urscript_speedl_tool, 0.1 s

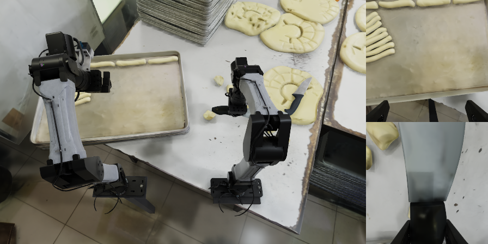R 200 796 458, 5 100 5, -8 6 -100, 41. L -303 609 452, 1 88 47, 100 -1 -1, 94. Camera 925, -1 89 46, 100 1 0

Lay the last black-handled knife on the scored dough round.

speedl(in_tool([0.236, -0.094, 0.044, 0.04, -0.03, -0.92]), a=5) # right
rq_move(174) # right
speedl(in_tool([0.000, 0.000, 0.000, 0.00, 0.00, 0.00]), a=5) # left
rq_move(0) # left
